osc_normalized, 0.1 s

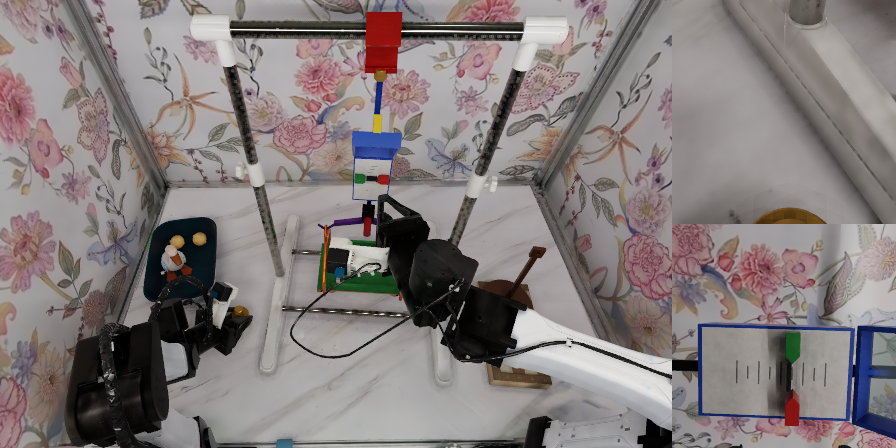R 299 -22 398, 97 25 -2, 1 2 100, 40. L 300 275 37, 68 -53 -50, -56 -82 10, 38. Camera -129 59 887, 64 0 -77, -1 -100 0

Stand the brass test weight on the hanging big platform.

[0.000, 0.000, 0.000, 0.000, 0.000, 0.000, 0.17, -0.005, -0.028, 0.073, 0.019, -0.007, 0.005, 1.00]
